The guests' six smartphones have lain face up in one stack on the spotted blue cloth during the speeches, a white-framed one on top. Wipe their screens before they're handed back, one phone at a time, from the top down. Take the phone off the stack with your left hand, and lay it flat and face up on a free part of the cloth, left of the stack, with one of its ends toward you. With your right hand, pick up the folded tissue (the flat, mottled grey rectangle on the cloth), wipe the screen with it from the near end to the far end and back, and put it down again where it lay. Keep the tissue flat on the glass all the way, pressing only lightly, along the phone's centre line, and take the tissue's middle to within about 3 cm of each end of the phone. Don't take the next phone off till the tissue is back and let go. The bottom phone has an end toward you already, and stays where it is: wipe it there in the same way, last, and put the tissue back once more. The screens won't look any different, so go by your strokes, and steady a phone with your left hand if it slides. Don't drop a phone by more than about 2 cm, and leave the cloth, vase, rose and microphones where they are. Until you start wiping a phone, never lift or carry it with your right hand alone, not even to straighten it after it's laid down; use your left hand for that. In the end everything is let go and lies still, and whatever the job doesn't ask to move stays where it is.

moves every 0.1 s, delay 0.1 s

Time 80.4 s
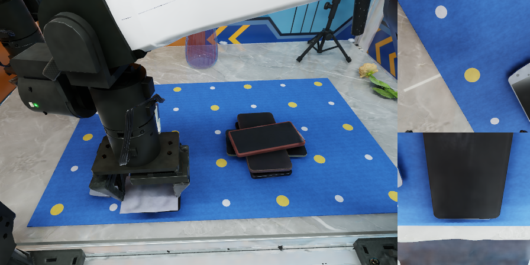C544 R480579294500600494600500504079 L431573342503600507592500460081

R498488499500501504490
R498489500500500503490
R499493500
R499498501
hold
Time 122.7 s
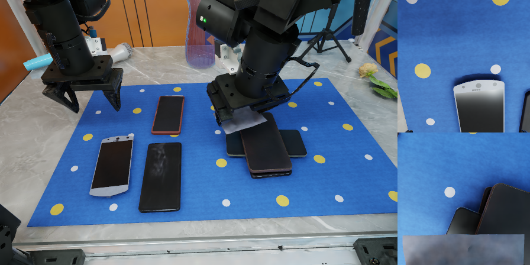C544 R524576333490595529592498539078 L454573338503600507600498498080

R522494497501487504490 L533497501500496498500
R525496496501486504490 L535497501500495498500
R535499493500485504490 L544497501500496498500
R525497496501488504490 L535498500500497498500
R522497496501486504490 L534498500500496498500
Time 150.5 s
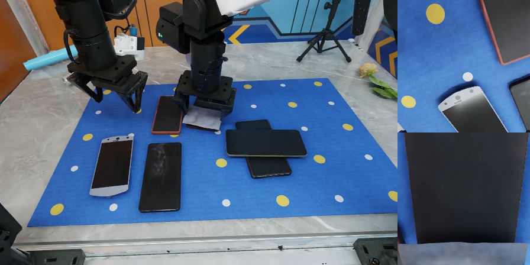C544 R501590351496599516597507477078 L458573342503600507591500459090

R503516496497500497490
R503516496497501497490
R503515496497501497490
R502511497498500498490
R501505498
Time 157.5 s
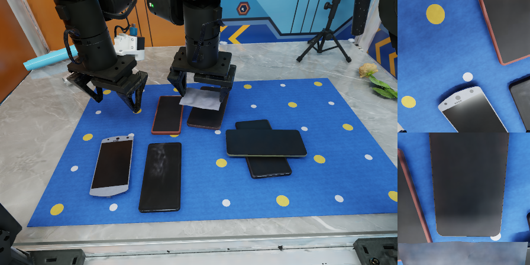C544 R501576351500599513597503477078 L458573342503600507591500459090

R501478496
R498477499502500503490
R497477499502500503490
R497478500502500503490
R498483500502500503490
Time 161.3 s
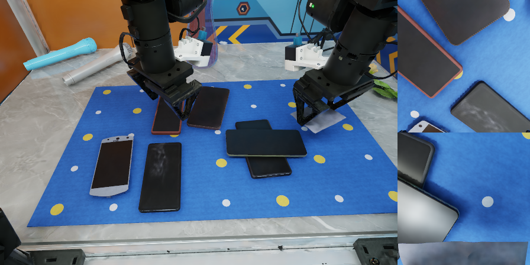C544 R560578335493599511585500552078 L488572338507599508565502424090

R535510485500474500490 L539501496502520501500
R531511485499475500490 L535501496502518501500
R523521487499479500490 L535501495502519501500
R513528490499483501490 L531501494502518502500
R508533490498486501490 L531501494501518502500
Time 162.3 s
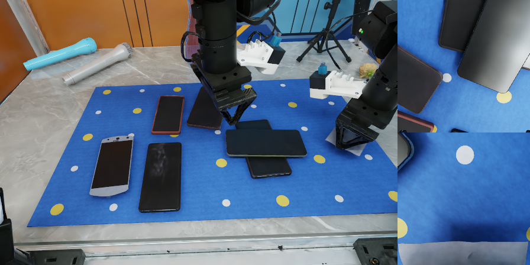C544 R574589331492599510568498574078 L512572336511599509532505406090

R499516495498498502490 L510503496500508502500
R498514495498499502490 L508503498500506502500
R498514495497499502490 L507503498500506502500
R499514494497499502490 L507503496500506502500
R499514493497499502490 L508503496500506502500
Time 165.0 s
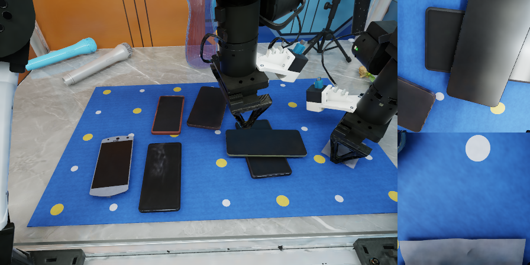C544 R573594329490599507566501575093 L517573335509599508521506402090

R503452504
R503457503
R515465497497506499500
R527473492494511497500
R535477492493515496500 L508499499501504500500
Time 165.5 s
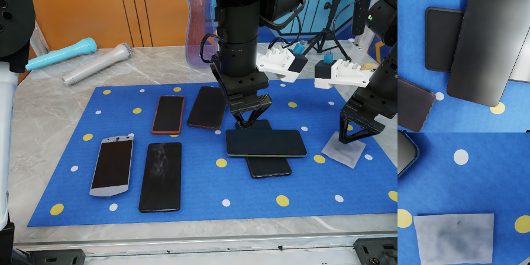C544 R577581332491599509571500571093 L517573335509599508521506402090

R535480493494514496500 L516499498501507500500
R523487494495509497500 L516499498501507500500
R512492495496504498500 L521497498501509499500
R503494497 L521495498501510499500
R501494499 L523494499501510499500
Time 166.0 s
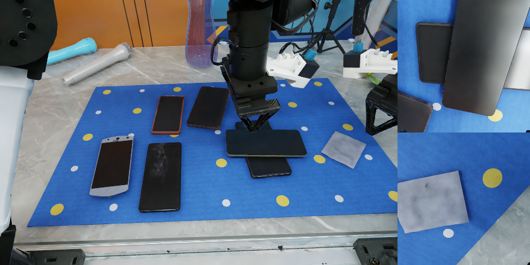C544 R586578330496600504579501561093 L523573334509599508513507401090

R501493501 L521496498501510499500
R501493502 L516497497500508500500
R501495502 L512497498500507500500
R501497500 L511497499500506500500
L511497498500506499500
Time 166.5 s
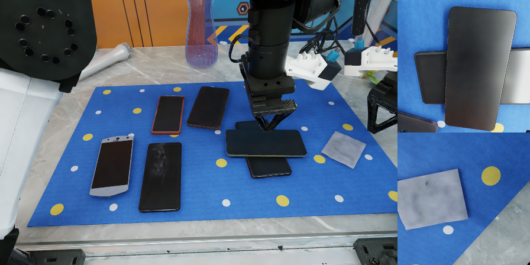C544 R586576330496600504579500561093 L529573333510599508503508400090

L511497498500505499500
L512497498500505499500
L510497498500504499500
L507497499500503499500
L503498499
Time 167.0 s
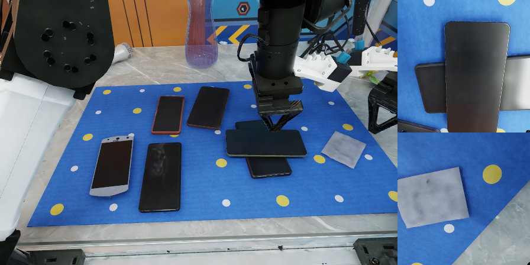C544 R586576330496600504579501561093 L532573333511599508498508400090

L503497500
L504497500
L504497500
L503498500
L502499499
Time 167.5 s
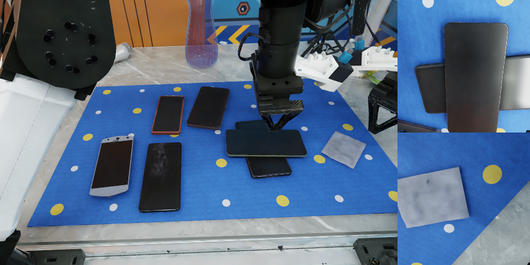C544 R586576330496600504579500561093 L533572333511599508497509400090

hold
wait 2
L501508499498500502500
L501516499497500504500
L500528499496500507500
L498533498495500508500
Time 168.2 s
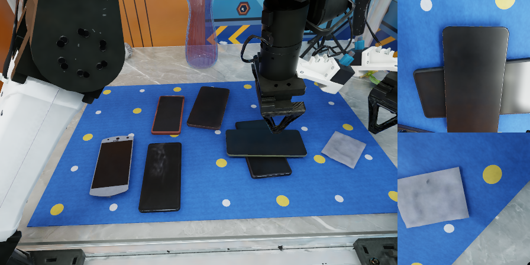C544 R586576330496600504579500561093 L533576333509599506497506400090

L497531498496500508500
L497524498497500506500
L498517498498500504500
L499512499498500503500
L500510500
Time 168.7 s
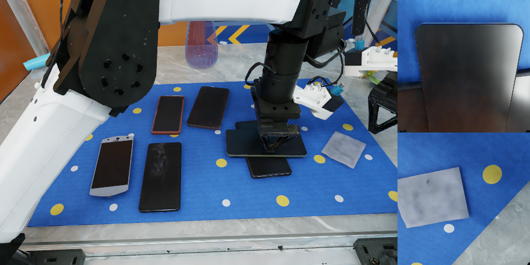C544 R586576330496600504579500561093 L533587332501600501496501400090

L499508500
L498507500
L498508500
L497511499
L497514499
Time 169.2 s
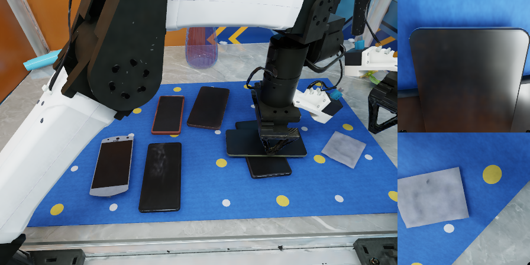C544 R586576330496600504579500561093 L533589332500600500496500400090

L497513499
L499509500
L499506500
L499504500
L498504500
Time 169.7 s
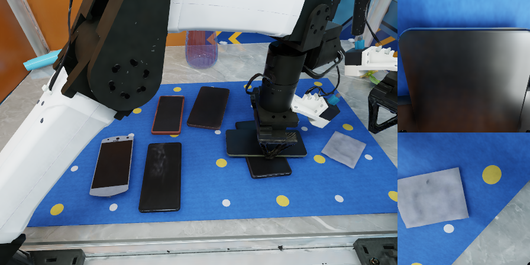C544 R586576330496600504579500561093 L533591332500600500496500400090

L498504500
L498504500
L498503500
hold
hold
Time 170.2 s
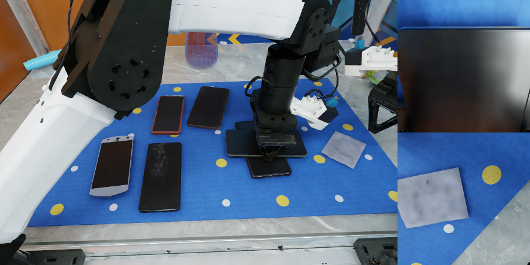C544 R586576330496600504579500561093 L532593332499600500496500400090

L500498501
L500498501
L500498501
L500498500
L500498500
L500498500
L500498500
L500498500500500501474
L500498500500500501474
L500498501500500500487
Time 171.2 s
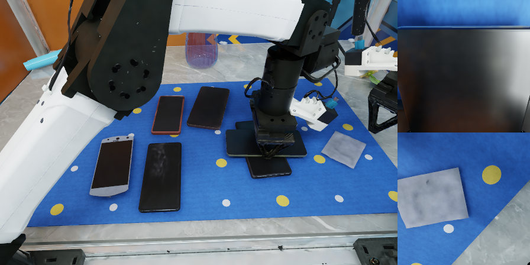C544 R586576330496600504579500561093 L533593332499600500496500400073

L501498501500500500492
L501498501500500500492
L501498500500500500492
L501488500
L500478500
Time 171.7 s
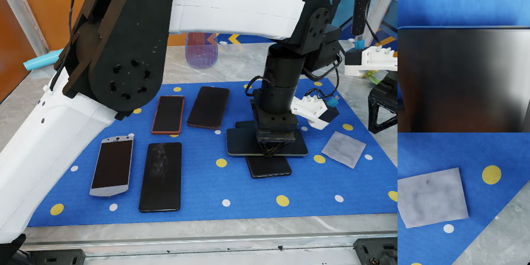C544 R586576330496600504579500561093 L533592332499600500496500400073

L498469499
L495466497
L488476494499493502490
L486484493499485502490
L483490492499478502490
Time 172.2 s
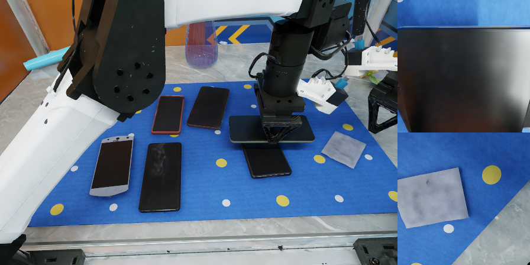C544 R586576330496600504579500561093 L533584332499600500499500400072

L483487492500474500490
L486481494502471497490
L489479496504470495490
L492480497505470494490
L492484496504470494490
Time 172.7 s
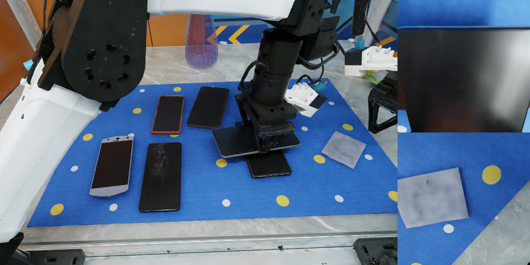C544 R586576330496600504579500561093 L525584328494600497529499404073

L491487496504469495490
L490487496504469495490
L490487497504469495490
L490486497504469495490
L490486498504469495490
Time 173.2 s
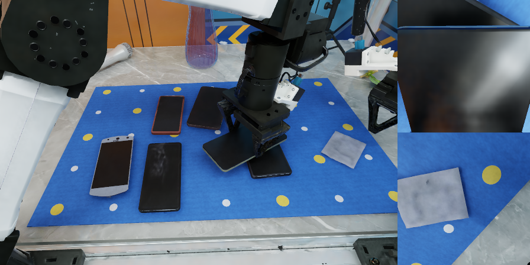C544 R586576330496600504579500561093 L520584324495600497559500420073

L489487498504469496490
L488488498504468496490
L487489498504468496490
R492503499498497498500 L487489498504468496490
R485506499496493496500 L487489498504468496490
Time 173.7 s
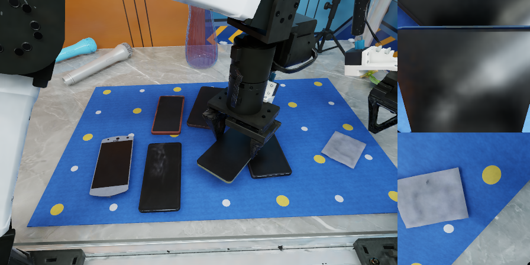C544 R586576330496600504579500562093 L515584321495600496583502444073

R477510498493489493500 L487489499504469496490
R475514496490488491500 L486490498504469497490
R478520496490489491500 L487491499504468497490
R483522495490492491500 L487493498504468497490
R492526496493496493500 L488495499504469497490
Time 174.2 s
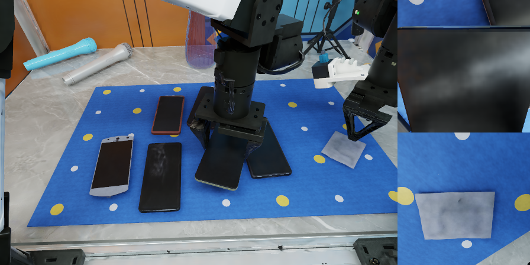C544 R574580330504600496565501576093 L510584318496600496597503476073

R497529497496499495500 L489497500504470497490
R502523496498501497500 L492504501504478497490
R502517494497501497500 L493510502503485497490
R502511495497501498500 L494512502503491497490
R502509494497501498500 L497511504503494497490
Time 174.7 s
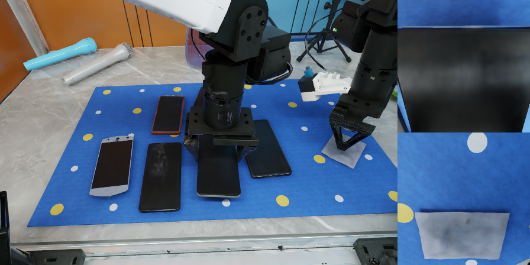C544 R573586331506600496564499577093 L506589316496600496600504498072

R502509493496501498500 L500508505504496497490
R502509492496501498500 L501506505504496497490
R502508492496501498500 L499507504503497498490
R501505494 L497508503503497499490
R501502497 L497509503502497499490
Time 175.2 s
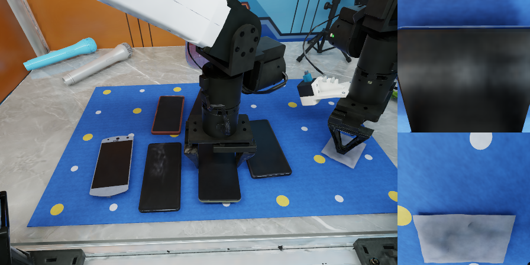C544 R574588329508599493565500576093 L507592317499600497600501500072

L496510503502497500490
L496508503502498500490
L496507502
L495506502
L495505502
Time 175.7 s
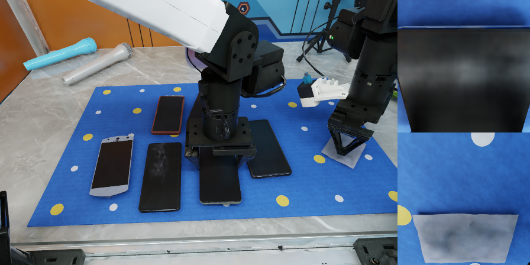C544 R574588329508599493565500576093 L507593317500600498600500500072

L494505501
L494505501
L494504502
L496502502
L498500503
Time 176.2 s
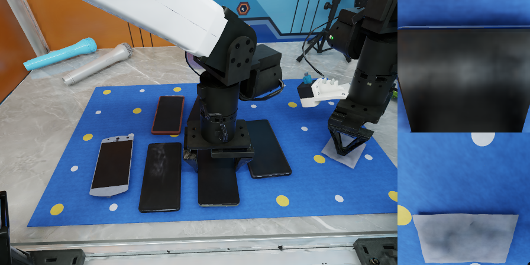C544 R574588329508599493565500576093 L506595317499600498600501501072

L499499502
hold
hold
hold
hold
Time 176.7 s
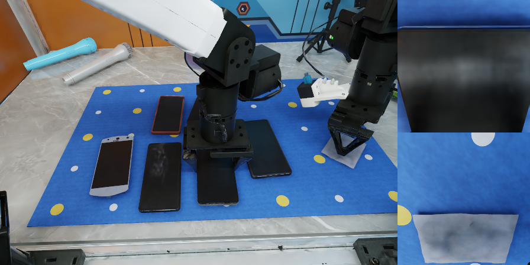C544 R574588329508599493565500576093 L506595318499600499600501502072

L500499500500500500514
L500499500500500500509
L500499500500500500506
hold
hold
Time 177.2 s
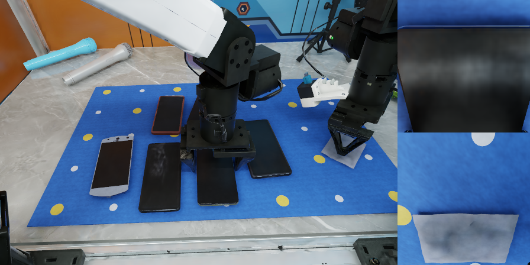C544 R574588329508599493565500576093 L506595318499600499600501502081

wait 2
R501505500 L500490500
R501510500 L500482500
R501513501 L500471500
R500512504 L502465501
R500509507504500501500 L501465500
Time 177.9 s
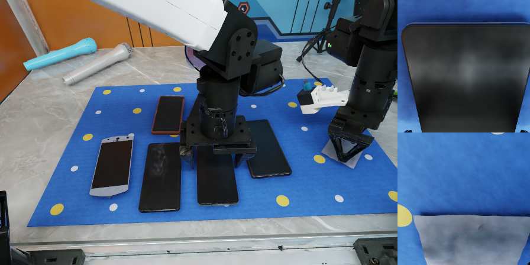C544 R574591327509599489565503576093 L506590318499600499600501502081

R500507508504500501500 L499471499
R500504508504500501500 L497481498
R500504508503499501500 L496484498
R500505507503499500500 L497484498
R500505506 L499483499
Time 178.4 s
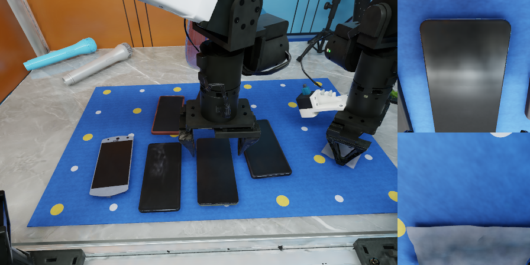C544 R574593327508599490565502576093 L506583318498600499600502502081

R501505506 L500482500
R500505507 L501483500
R500506506 L500484500
R500506506 L500485500
R500506506 L500488500
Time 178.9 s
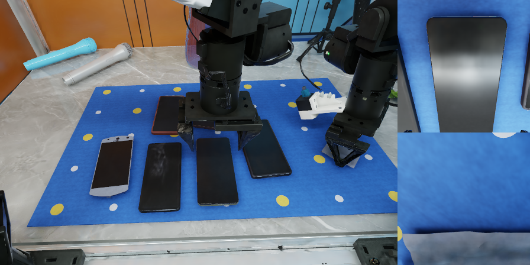C544 R574594327509599490565502576093 L506579318498600499600502502081

R500505506 L500490500
R500505506 L501492500
R500505506 L501492500
R500505506 L501492501
R500502505 L502492501
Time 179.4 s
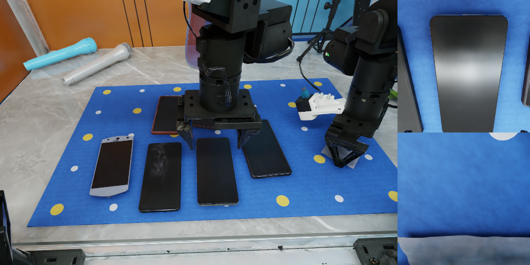C544 R574595327509599491565501576093 L506578318498600498600502502081

R500501504 L502493501
R500501504 L501496500
R500501504
R500501504
R500501504
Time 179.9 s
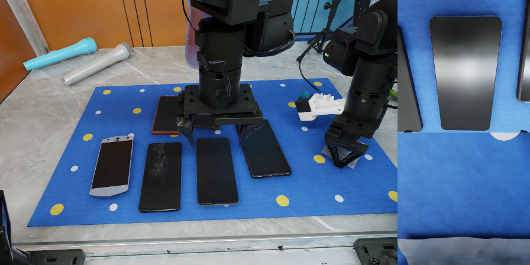C544 R574595327509599491565501576093 L506576318499600499600501502081

R500501504
R500501504
R500501504
R500501504
R500501504
R500501504501500501477
R500501504502500501477
R499501503501500501487
R499500502501500501492
R499500502501500501492
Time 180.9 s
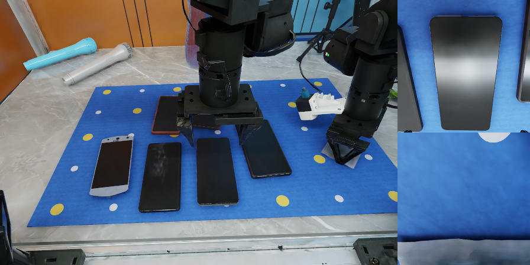C544 R575595328509599492565500576078 L505577318499600499600501502081

R499500501500500501493
R499489501 L491500505
R499478501 L483500509
R494466500501502501490 L471499515501500500500
R490455499501503501490 L464497520502501499500
R488453496501504501490 L466497520503502499500
R477465487499509501490 L466497522504503499500
R468478479498513501490 L466499521504505499500
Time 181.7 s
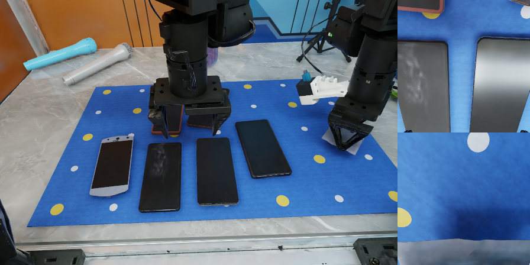C544 R572585330508600494566499575078 L492575324499600500600501506081

R460486475497517501490 L463500522503505499500
R458487477499520501490 L463499523503505499500
R458488479500523501490 L464498524503505499500
R458488481501524501490 L464499523504505500500
R471488488501520501490 L476500516503506500500
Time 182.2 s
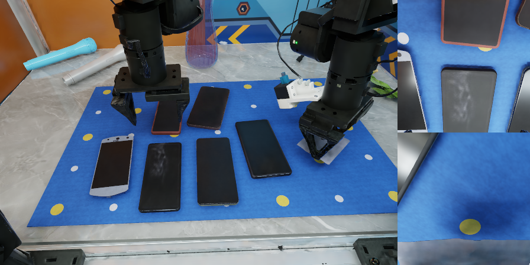C544 R555584320507599490576501565078 L476574332499600503600501507081

R470488489501520501490 L476500515503506500500
R466488488501520501490 L474500517503506500500
R458489485500521500490 L468500520503505500500
R469490489500517500490 L476500516502504499500
R470491490500519500490 L482500513502505499500
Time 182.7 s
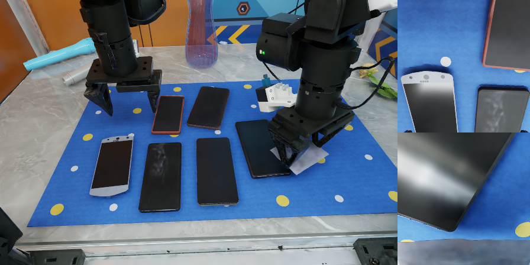C544 R542584314504599489586502551078 L463573339499600505600501508081

R467491488500520501490 L485501511502506499500
R458490486501520501490 L483501512502505499500
R467490490501516501490 L487501510502504499500
R466490492502518502490 L495501506502504499500
R464491491502519501490 L501501503502504499500
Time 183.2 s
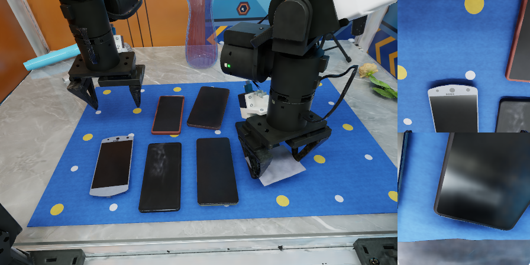C544 R530584308502599487594502533078 L457573342498600506600501505081

R456491488502520501490 L502501502502503499500
R466491491502516502490 L502501502
R468491492502517502490 L502502502
R470491493501517502490 L501501502
R467492493501516502490 L501501502
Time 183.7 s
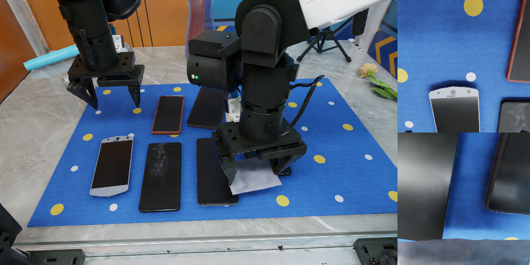C544 R518584304500599487598502519078 L458573342499600507600501503081

R469492492501514502490
R475492494502513501490
R481495497502510501490
R486498498502508501490
R489500500502506501490
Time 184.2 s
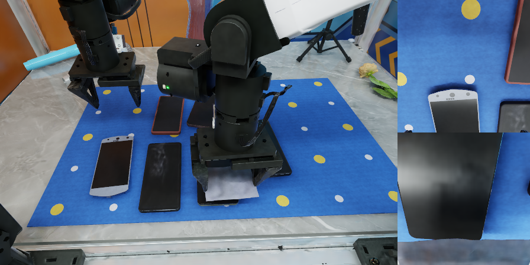C544 R510585300498599487600503507078 L458573343499600508600501503081

R490500500502504501490
R491501499502503501490
R492502498501503501490
R493502498501503501490
R496500498
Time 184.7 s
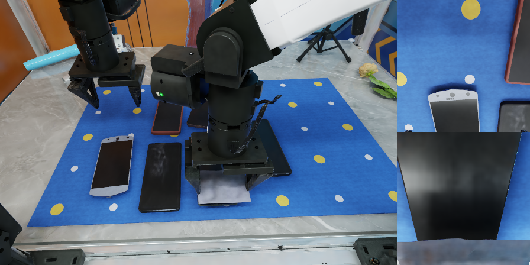C544 R508587300497599488600504505078 L458573343499600508600501503081

R498499498
R499497498
R500497498
R500497498
R500497498
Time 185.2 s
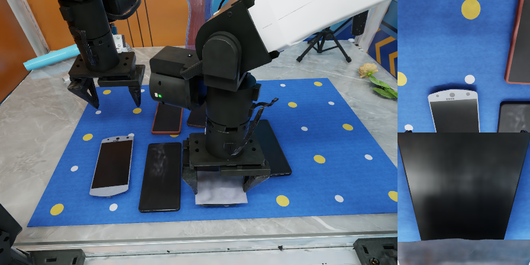C544 R507588300496599488600505504078 L458573342499600508600500502081

R500497498
R501497499
R501497500
R501497501
R500497501
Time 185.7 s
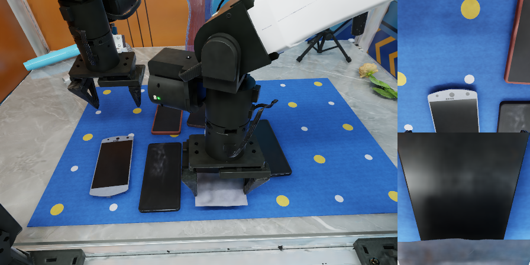C544 R507588299497599487600504503078 L458573342500600508600500502081

R499497502
R499497502
R498497502
R499498501
R499498501
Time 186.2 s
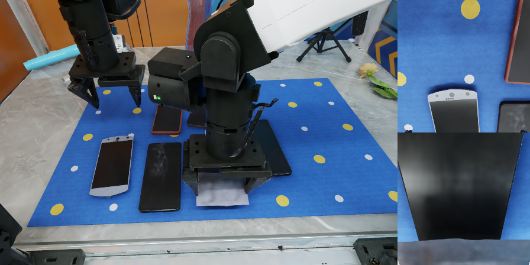C544 R507587300497599488600503503078 L458573342500600508600500502081

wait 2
R498504501
R498508501
R498511501
R499511500
R500514500
R502517499
R503520498
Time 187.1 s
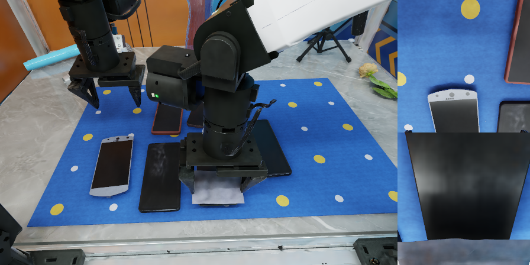C544 R506588301494599489600506503078 L458573342500600508600500502081

R504522498
R504519498
R504515498
R504512498
R505512498
